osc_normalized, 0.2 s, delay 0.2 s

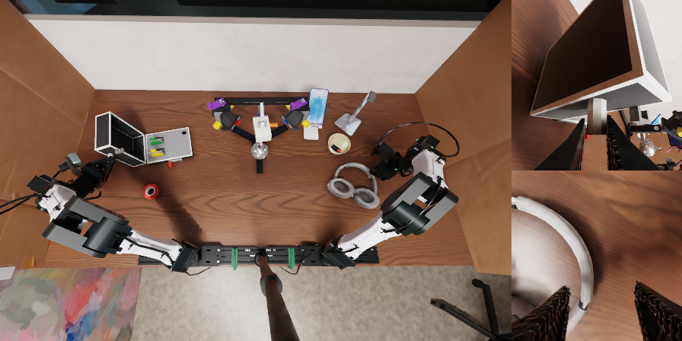R 339 -484 60, 24 12 -96, 56 -83 4, 53. L 324 543 156, 87 -35 -34, 12 -52 84, 16. Camera 26 39 902, 33 -2 -94, 0 -100 2

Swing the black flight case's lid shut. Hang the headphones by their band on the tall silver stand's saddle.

[-0.003, 0.008, -0.088, 0.008, -0.002, -0.005, -0.20, 0.000, 0.000, 0.000, 0.000, 0.000, 0.000, 0.75]
